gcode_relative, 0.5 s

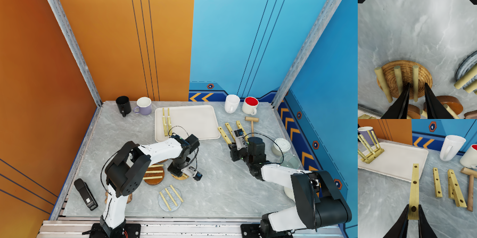R 373 -215 80, 79 30 -53, 36 -93 1, 17. L 257 50 20, 0 1 -100, -85 52 0, 29. Camera -129 51 874, 65 0 -76, 0 -100 0

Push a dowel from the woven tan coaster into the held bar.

T1 G91 G1 X-13.8 Y13.1 Z1.2 A0.2 B-0.2 C4.1 S0.0
T2 G91 G1 X0.0 Y0.0 Z0.0 A0.0 B0.0 C0.0 S27.9
